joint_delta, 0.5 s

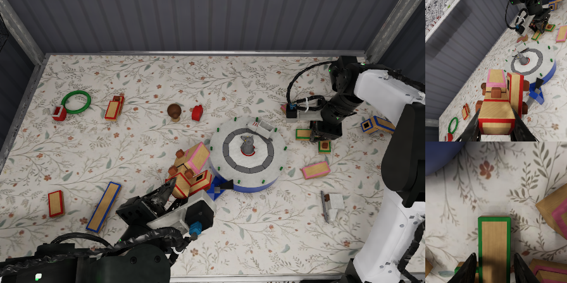R joints -3 123 92 -58 -8 -82, 410 -303 27, 4 14 -99, 98 -18 1, 42. L joints -83 56 46 -25 -53 13, 163 54 256, 85 -40 -34, -52 -57 -63, 31. Camera 3 4 709, 49 -2 -87, -1 -100 2

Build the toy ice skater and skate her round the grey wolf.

R499496519476495500458 L500500500500500500469
